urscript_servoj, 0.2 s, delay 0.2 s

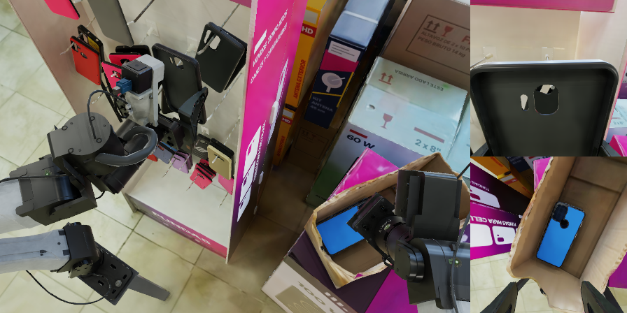R joints 27 88 86 -61 3 37, 331 -152 212, 42 15 -89, -14 -96 -22, 61. L joints -33 49 46 2 -35 -1, 307 222 363, 100 2 0, 2 -100 2, 77. Camera 65 -33 809, 37 24 -90, 54 -84 0
servoj([0.4761, 1.5375, 1.4925, -1.0627, 0.0599, 0.6478]) # right
rq_move(86) # right
servoj([-0.5842, 0.8472, 0.8054, 0.0369, -0.6074, -0.0230]) # left
rq_move(43) # left

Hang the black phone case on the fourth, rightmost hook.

servoj([0.4535, 1.7764, 1.6537, -1.2072, 0.1594, 0.8634]) # right
servoj([-0.5199, 0.9137, 0.8324, 0.0866, -0.5066, 0.0011]) # left
rq_move(85) # left
